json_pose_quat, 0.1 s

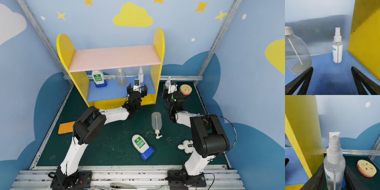R 505 -244 217, 100 7 -4, 7 -100 0, 42. L 529 -36 199, 100 -3 0, -3 -100 -1, 92. Camera -52 -56 800, 63 -2 -78, -1 -100 2
{"right": {"position": [0.505, -0.244, 0.217], "rotation": [0.024, -0.720, -0.027, -0.693], "gripper": 0.042}, "left": {"position": [0.529, -0.036, 0.199], "rotation": [0.005, 0.708, -0.015, 0.706], "gripper": 0.092}}

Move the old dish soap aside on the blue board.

{"right": {"position": [0.478, -0.228, 0.234], "rotation": [0.031, -0.706, -0.023, -0.707], "gripper": 0.000}, "left": {"position": [0.516, 0.006, 0.221], "rotation": [-0.013, 0.695, 0.015, 0.718]}}
